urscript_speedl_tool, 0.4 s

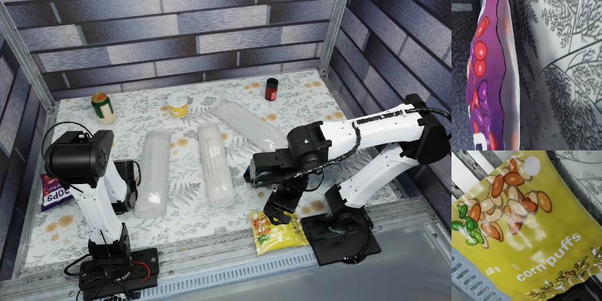R 147 718 420, -5 100 3, 47 0 88, 93. L -432 817 531, -90 33 29, 31 94 -11, 5. Camera 851, 0 76 65, 100 0 0

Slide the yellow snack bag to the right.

speedl(in_tool([-0.007, 0.002, 0.057, 0.00, 0.02, -0.01]), a=5) # right
rq_move(0) # right
speedl(in_tool([0.010, -0.013, -0.035, -0.09, 0.02, 0.00]), a=5) # left
rq_move(255) # left
